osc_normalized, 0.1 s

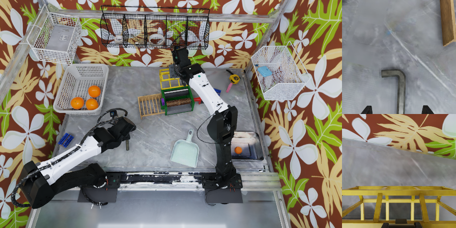R 523 -72 248, 72 14 -67, 20 -98 0, 22. L 223 209 126, 60 11 -79, 19 -98 1, 45. Camera -161 -26 981, 49 -2 -87, 0 -100 2

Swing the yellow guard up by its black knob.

[0.030, 0.003, -0.008, 0.000, 0.000, 0.000, 0.58, 0.000, 0.000, 0.000, 0.000, 0.000, 0.000, 0.00]
